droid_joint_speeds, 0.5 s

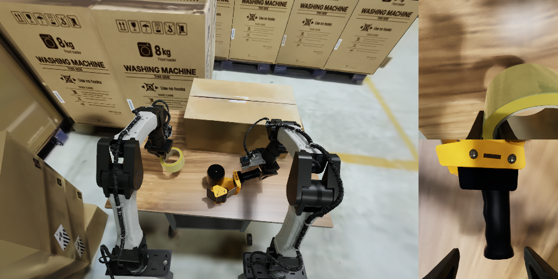R joints -2 110 84 -70 -14 -109, 330 -201 86, -10 25 -96, 96 29 -3, 71. L joints -3 118 97 -71 1 8, 388 208 86, -3 -1 -100, -18 -98 2, 15. Camera -82 6 806, 62 0 -78, 3 -100 2

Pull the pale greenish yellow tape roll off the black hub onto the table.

[-0.20, -0.11, 0.05, -0.16, 0.00, -0.02, 0.23, 0.03, 0.05, -0.10, 0.16, 0.00, 0.06, 1.00]
